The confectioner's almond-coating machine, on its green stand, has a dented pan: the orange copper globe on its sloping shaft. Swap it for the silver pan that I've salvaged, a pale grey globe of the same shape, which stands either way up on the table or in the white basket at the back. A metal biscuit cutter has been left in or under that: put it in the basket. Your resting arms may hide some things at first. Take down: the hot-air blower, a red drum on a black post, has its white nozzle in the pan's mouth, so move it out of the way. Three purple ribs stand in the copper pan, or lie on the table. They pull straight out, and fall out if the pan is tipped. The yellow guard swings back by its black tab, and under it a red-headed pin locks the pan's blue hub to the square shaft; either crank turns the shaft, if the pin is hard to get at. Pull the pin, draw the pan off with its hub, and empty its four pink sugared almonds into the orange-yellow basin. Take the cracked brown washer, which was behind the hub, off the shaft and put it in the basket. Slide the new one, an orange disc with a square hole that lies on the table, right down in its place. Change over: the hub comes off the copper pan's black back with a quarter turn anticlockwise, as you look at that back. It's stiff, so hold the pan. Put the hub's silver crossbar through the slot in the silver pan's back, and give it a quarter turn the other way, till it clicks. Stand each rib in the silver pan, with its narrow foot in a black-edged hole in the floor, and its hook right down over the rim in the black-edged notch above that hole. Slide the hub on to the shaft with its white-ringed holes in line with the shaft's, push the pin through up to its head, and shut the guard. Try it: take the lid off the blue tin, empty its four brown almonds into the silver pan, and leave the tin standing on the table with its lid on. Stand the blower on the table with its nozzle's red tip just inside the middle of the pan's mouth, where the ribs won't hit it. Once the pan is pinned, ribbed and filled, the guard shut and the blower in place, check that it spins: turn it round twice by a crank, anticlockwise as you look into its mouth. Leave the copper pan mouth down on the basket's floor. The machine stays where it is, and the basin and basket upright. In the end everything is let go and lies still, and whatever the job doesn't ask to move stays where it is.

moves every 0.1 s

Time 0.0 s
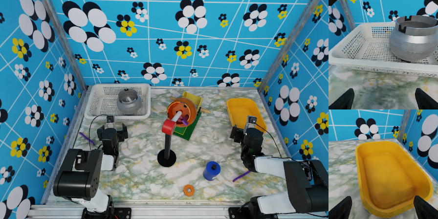C551 R607694377529536589596492472092 L440697381482532593598507517092

L510494491498502500500
L519488481496505500500
L533470471496509500495
L541458465496510499495
L544461459493511500491
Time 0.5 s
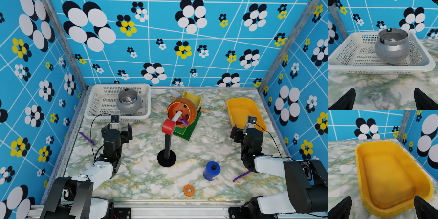C551 R607694377529536589596492472092 L452683373494529596600505505087

L543469455488511501493
L539475452485510502491
L537476450484510503494
L534476448485510504491
L531475448486510504493
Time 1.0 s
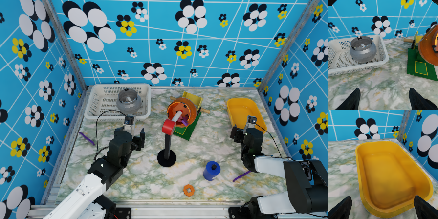C551 R607694377529536589596492472092 L474664355517536592598503481072

L529474449487509504491
L528471451488508505494
L530467457490507505500
L530463463491506504500
L536466481492504505500
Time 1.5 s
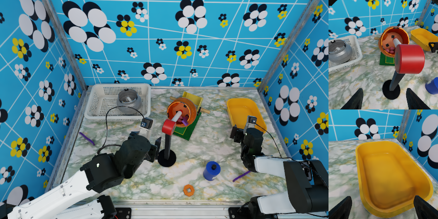C551 R607694377529536589596492472092 L495647336537545581591499459066

L540467495493504504500
L524479502495500504500
L507491502497499503500
L493498497
L492496497
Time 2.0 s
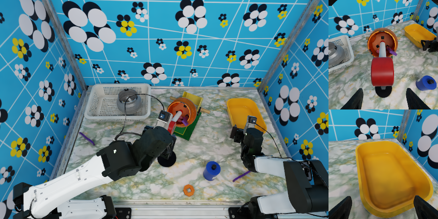C551 R607694377529536589596492472092 L504643336536552577590502457066

L493494499501498499500
L493493500
L493493500
L493493500
L494494499
L495494499
L494494500
L494494500
L494494500
L494494500
L494494500
L494494500
L495494500
L494494500
L494494500
L494494500
L495494500
L495494499
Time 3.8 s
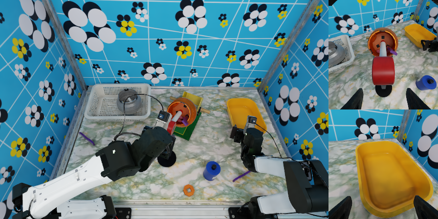C551 R607694377529536589596492472092 L504642336536552577590501457065

L495495500
L495495500
L495495500
L495496500
L495495500
L495496500
L495496501
L495496500
L495496500
R492494505499492498500 L498501508502498500500
R483487511499484497500 L501507516503497501500
R476485516498478496491 L506511522502498500500
R473481520499474496491 L510515525
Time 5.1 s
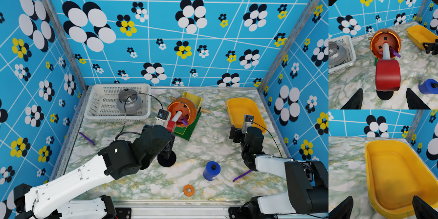C551 R603694378520539590598490482088 L504644339535551579591501459065

R470483520500472496487 L514515525
R469487518499471496491 L517513523502501499500
R467490517498471496487 L513507516
R467493517498471497491 L509502509
R467496516497471497487 L506498504
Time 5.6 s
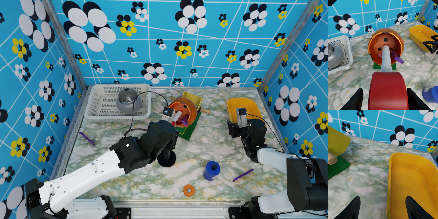C551 R592690386489540591597486518066 L508649346534551579592501460065

R468497515497470497491 L505498502501502499500
R468497514498470497487 L504499502500502500460
R468496513498470497491 L504500502500502500460
R467497512498470497487 L503500502500501500460
R467498511498470498491 L502500502500500500463
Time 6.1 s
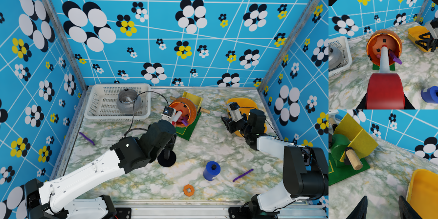C551 R582689393461544581585484550045 L508649346535551579591501459038

R467498510498470498493 L502500502500500500463
R466500507498469498500 L502500502500500500462
R469500505498472499500 L498486497502500498490
R471501503498474499500 L494473491504499496490
R475502501497477500500 L490462487505498494490
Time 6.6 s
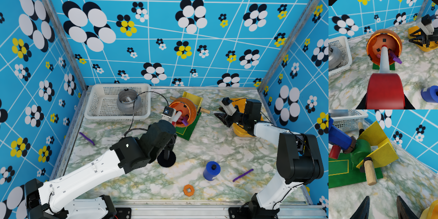C551 R572688398439546565565482574041 L508649345535552578591501459038

R475502502497476500500 L485453479507497492490
R472501502498474500500 L481444475509495488490
R476502499498479500500 L482444482510494486490
R481502493497485501500 L479445483509493486490
R488503490497491501500 L477450481508492488490
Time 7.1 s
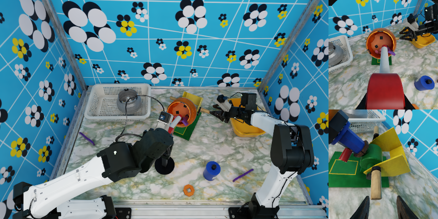C551 R566688401428547550548482586041 L505642335537551577590500456038

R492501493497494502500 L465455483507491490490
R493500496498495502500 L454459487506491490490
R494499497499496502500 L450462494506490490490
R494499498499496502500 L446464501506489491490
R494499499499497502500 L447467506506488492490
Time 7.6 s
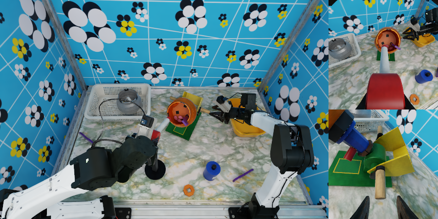C551 R565689400427548548546483587041 L493637328537551578591499458038

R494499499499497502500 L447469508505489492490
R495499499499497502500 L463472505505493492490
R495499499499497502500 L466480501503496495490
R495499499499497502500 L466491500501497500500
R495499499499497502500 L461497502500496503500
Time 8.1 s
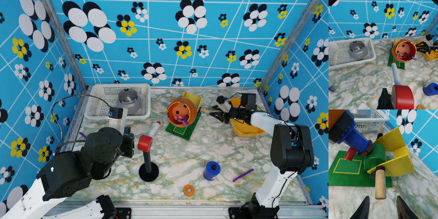C551 R565689400426548548546483587041 L472628332526544586597492475000

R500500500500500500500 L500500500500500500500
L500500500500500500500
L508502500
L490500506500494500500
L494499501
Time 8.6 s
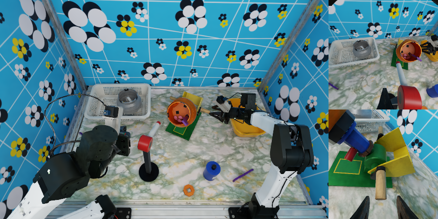C551 R565689400426547548545483587041 L471628332524544586597492477000

L497498500
L498499500
L506503488496503502540
L514507477492506505540
L522522467486508511540
L520537465483504517526
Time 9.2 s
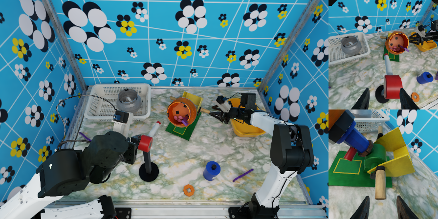C551 R565689400426548548546483587041 L480630324534553578593493464052

L505535478487497516518
L490522492494493511506
L480505502499490504500
L481496503502493501500
L487498502501495501500
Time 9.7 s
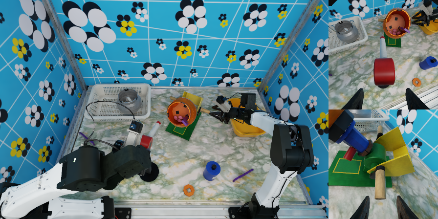C551 R565689400426548548546483587041 L483639320527564572594500465064

L493500502501497502500
L493500502501497502500
L493499502
L493499502501498502500
L493499502501498502500
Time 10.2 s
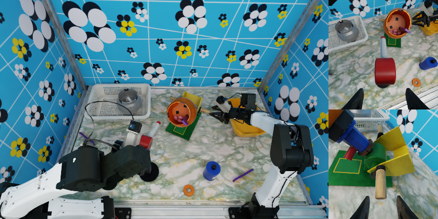C551 R565689400426548548546483587041 L482639320527564572594499466064

L493499502501498502500
L493500502501498502500
L493499502501498502500
L493499502
L493499502
L493499502
L494499501
L494499501
L494500501
L494499501
L494499501
L494499501
L494499501
L494499501
L494499501
L495499502
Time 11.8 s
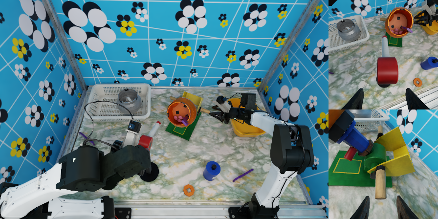C551 R565689400426548548546483587041 L482639320526565572594500466064

L497498502
L497498501
L497498502
L497498502
L498498501
L502505508502500500500
L505512515502501501500
L509518520
L515520520501504500500
